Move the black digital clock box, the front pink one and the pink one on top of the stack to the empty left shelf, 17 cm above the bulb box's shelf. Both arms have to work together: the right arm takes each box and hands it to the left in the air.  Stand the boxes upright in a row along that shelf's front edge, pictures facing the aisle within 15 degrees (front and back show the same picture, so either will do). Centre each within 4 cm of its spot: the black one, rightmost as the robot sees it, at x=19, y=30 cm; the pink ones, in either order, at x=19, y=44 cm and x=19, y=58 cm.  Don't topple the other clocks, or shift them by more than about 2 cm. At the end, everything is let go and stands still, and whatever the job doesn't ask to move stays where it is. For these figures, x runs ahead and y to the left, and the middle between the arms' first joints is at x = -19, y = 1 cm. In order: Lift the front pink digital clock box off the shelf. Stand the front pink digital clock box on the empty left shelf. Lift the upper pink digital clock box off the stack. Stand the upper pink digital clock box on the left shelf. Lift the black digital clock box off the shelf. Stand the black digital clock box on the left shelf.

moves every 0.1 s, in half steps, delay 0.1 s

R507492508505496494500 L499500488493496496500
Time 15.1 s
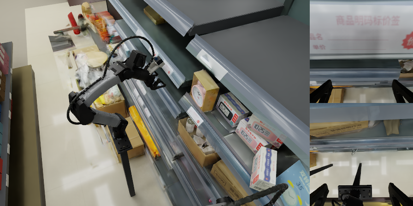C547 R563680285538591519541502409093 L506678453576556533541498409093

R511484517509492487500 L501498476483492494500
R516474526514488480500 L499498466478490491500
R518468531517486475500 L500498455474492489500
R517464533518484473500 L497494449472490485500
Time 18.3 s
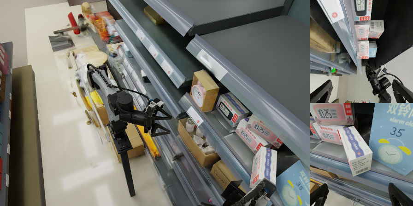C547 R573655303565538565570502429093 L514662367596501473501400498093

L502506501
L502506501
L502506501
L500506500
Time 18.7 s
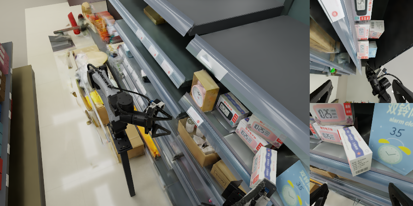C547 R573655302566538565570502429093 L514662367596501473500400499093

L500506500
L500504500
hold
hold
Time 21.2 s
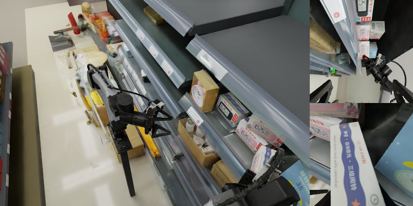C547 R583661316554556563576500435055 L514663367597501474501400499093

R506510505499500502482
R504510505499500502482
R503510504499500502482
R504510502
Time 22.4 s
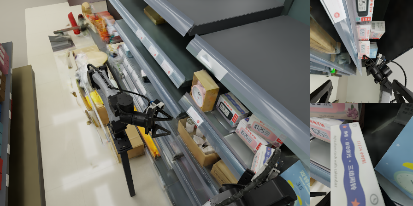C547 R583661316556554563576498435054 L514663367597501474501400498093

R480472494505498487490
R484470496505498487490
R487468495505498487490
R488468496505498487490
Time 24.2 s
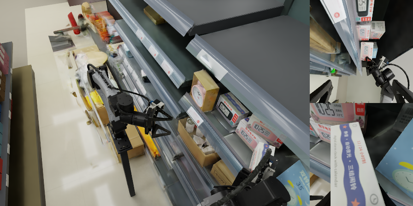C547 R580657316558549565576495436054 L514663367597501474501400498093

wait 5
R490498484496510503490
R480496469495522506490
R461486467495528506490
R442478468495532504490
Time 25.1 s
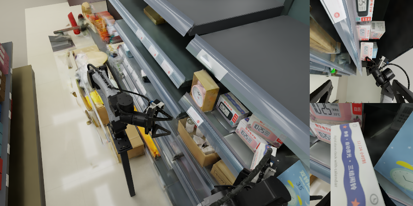C547 R580656315560550562574494433054 L514663367597501474501400498093

R424478495500524504490
R419484513502520505490
R423498528503514508490
R433508533502514510490
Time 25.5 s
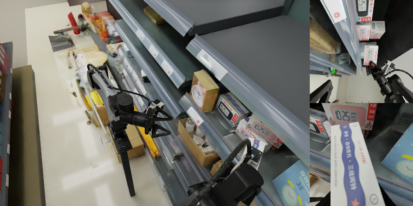C547 R567651318563549561573492432054 L514663367597501474501400498093

R441512533500516509490
R445510533501516507490
R446506535502518505490
R447504538504518506490
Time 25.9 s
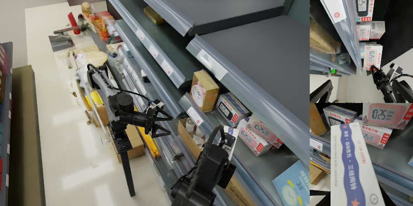C547 R552652330555551566578495438054 L514663367597501474501400498093

R440508548504516505490
R434512554503512504490
R437518553501512503490
R447520551500514500490
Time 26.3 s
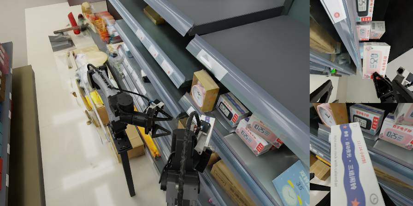C547 R536653343548552571583498445054 L514663367597501474501400498093

R465526543498516499490
R477528536497518496490
R493526526496518495490
R501524521495516493490
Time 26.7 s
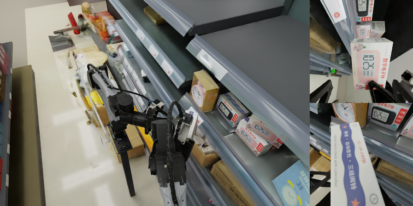C547 R526659353545556570585498447054 L514663367597501474501400498093

R512514508499516493490
R514504498502514492490
R518498491502514492490
R517498489502514492490
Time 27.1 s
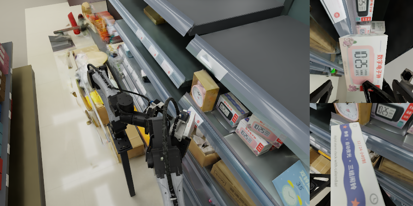C547 R525661356546557568584497446054 L514663367597501474501400498093

R517500489500514491490
R517500489500512491490
R516502490499510493490
R513504491498508495490
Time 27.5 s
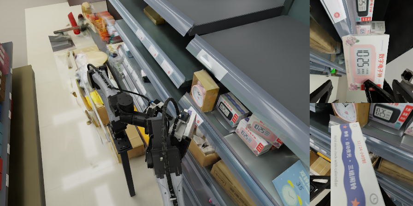C547 R525661355548556567582497443054 L514663367597501474501400498093

R508502493497506496490
R505502494
R503502495
R500502496
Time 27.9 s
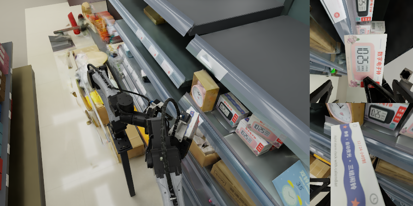C547 R527661355552555566580495441054 L514663367597501474501400498093

hold
hold
hold
hold
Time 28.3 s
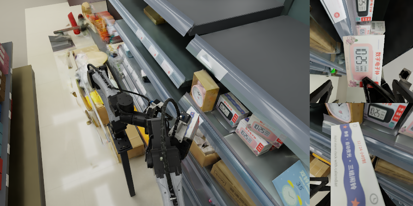C547 R527661354552556565580494441054 L514663367597501474501400498093

hold
hold
R498498504
R498498504
hold
R498498504
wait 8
R490498502502496501490
R480498503503492499490
R470498505503490499490
R464498504502488501490
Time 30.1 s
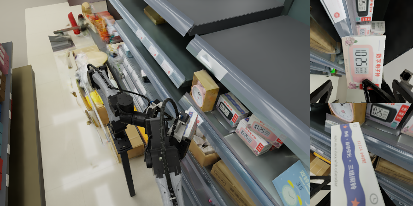C547 R525661355550556566582495443054 L514663367597501474501400498093

R468500501500488500490
R473500500500490500490
R480500499500492500490
R482500500500494500490
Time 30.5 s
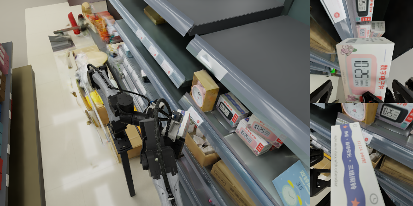C547 R520661356545556570585495448054 L514663367597501474501400498093

R483500498501494498490
R483500498501494498490
R483500498501494498490
R486500497501494498490
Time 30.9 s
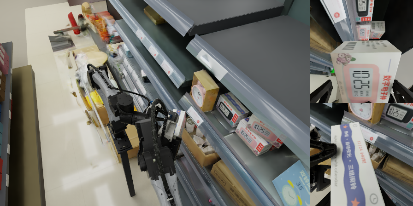C547 R516661356542556572588495452054 L514663367597501474501400498093

R490500497
R497502496
hold
R502502496
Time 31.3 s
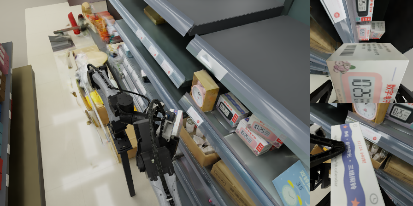C547 R514661356541555573589496454054 L514663367597501474501400498093

R502502496
R503502495
R502502496
R503502495
R505502496
R505500496
R504498497
hold
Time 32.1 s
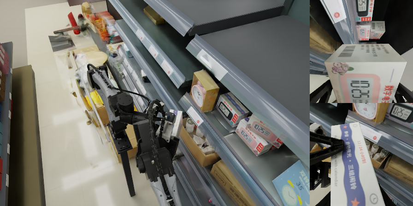C547 R514661356541555573589495454054 L514663367597501474501400498093

hold
hold
L500500500500500500465
L500500500500500500465
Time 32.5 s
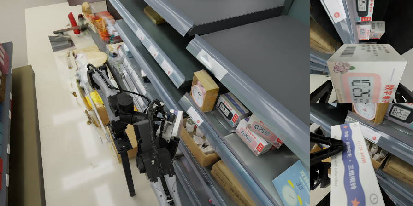C547 R514661356541555573589495454054 L514663367597501474501400499086

L500504500502498501480
L500506500502498501483
L500504500502498501483
L499504502502500501483
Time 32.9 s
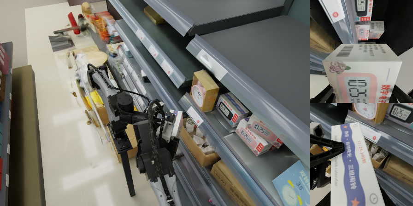C547 R514662355541555573589494454054 L514662367597501474500400499076

R502498501500502500540
R502498501500502500540
R500500500499500502528
R496508498 L500492500
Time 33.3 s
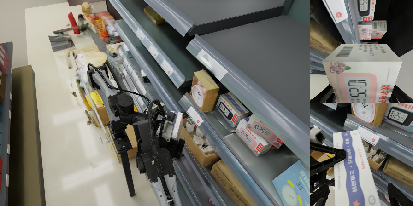C547 R515660356542553573588495453091 L514664367596503474502400496076

R496512498495498502500 L499488502495500497490
R495512497495498502500 L499488502495500497490
R495512497495498502500 L499488502495500497490
R491506491499498497500 L499488502495500497490
R489502483505496494500 L499488502495500497490
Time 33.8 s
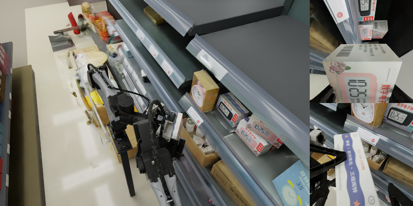C547 R515660356542553573588495453092 L514664367596504474503400496076

R483492471518492487500 L499490502495500497490
R484482460531488482500 L499492502
R486472461536484482500 L495512518501504503490
R488464471538480483500 L490532533504506509490
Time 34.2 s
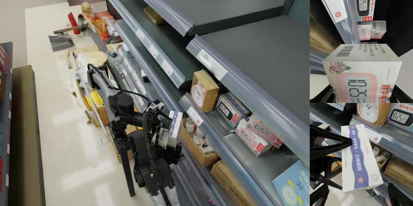C547 R511661350539546580591495459092 L514663367597502474502400497076

R488464480535480484500 L485550555507508513490
R482470486531478482500 L486568567510506516490
R483476494525482486500 L489568548511508517490
R500482500517496489500 L487570543511508519490
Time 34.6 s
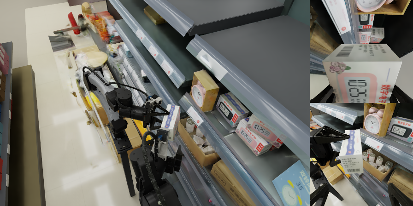C547 R509657345531530590595497469092 L512665378597502474502400500076

R517486506511506492500 L484566548509508518490
R520494508508512493500 L487570547509506518490
R529500508505516494500 L483568554507504517490
R538504508503520495500 L480564553505504516490
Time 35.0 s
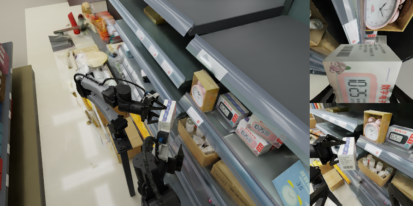C547 R511654345532523592595497468092 L509669388597505476505400499076

R538502508503520495500 L481558546503504515490
R543500508503522495500 L482554549502502514490
R546500510503524495500 L483552550502500514490
R538502508501520494500 L487548534503502513490
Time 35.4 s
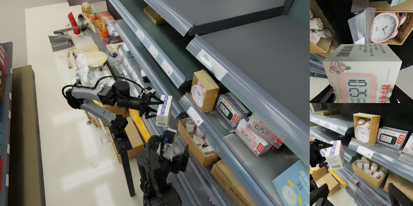C547 R517653345541520589591499458092 L507674401598507482507400500076

R543500513501524494500 L488542528503502513490
R551498515501526494500 L491540527503504511490
R565494518501534494500 L492536547504496509490
R568488517503536495500 L491532554503492508490
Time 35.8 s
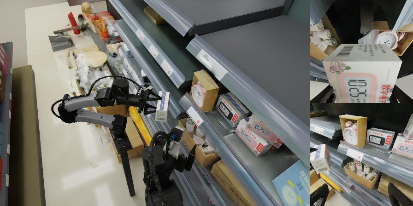C547 R525653346553520582584498446092 L505677411599509491509400501076

R567480514505536496500 L492528543504498506490
R568474512507536495500 L493526539504502506490
R569476510507536495500 L492524546504500506490
R571472507509536496500 L494520551506500505490
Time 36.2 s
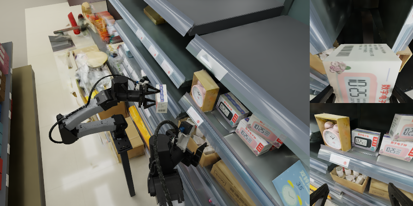C547 R535653350568520570572495431092 L503679424599510506510401501076

R566474507509534496500 L494522555504502506490
R562476507506532496500 L492520559504502505490
R549482505506528496500 L494514546505506503490
R543482504505526496500 L491512545506506501490
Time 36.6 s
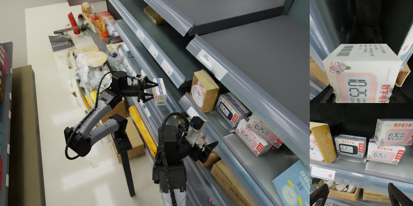C547 R546651351580517558559495420092 L500681438597513518513401501076

R540484505506526496500 L488512550504502502490
R543484504506526496500 L482512561502496501490
R546484506506528496500 L477512567502494501490
R549484505506530496500 L474510568502496501490
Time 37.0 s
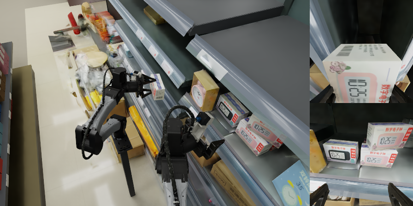C547 R552649353586516548549495413092 L497683449596514524515401501076

R542484506506526496500 L480504553503500499490
R542486506506528496500 L479500550504502500490
R546486506507530495500 L477492553507500499490
R538488504506526496500 L479488541508502497490
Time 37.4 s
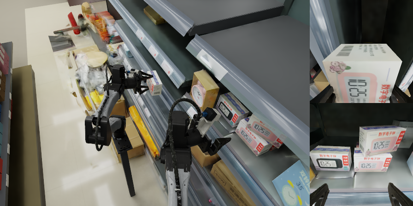C547 R558647354592514536537495407092 L493686460594517530516401505076

R539490507506526496500 L478492547508500497490
R539488507506526496500 L475494553505500498490
R534490504505522496500 L480490544505502498490
R536496505504522497500 L478492552504500500490
